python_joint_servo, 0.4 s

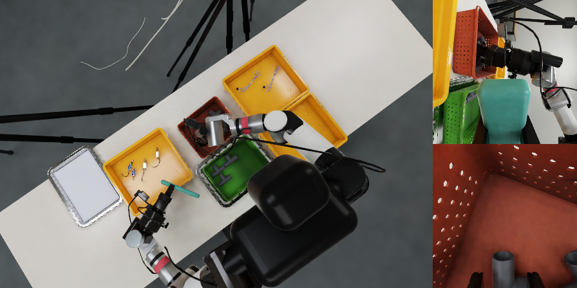R joints -86 -18 79 -53 -66 52 -53, 433 35 44, 21 16 -96, 43 -90 -6, 37. L joints -5 45 14 -80 129 78 105, 299 278 198, 56 -81 -17, 9 -15 98, 28. Camera 244 81 1271, 9 -6 -99, -58 -81 0
right.servo_j([-1.502, -0.307, 1.378, -0.917, -1.145, 0.906, -0.933])
right.gripper.move(0.037)
left.servo_j([-0.090, 0.780, 0.237, -1.400, 2.245, 1.362, 1.827])
left.gripper.move(0.028)

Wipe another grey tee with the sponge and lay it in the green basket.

right.servo_j([-1.478, -0.204, 1.374, -0.722, -1.177, 0.849, -1.039])
right.gripper.move(0.000)
left.gripper.move(0.000)
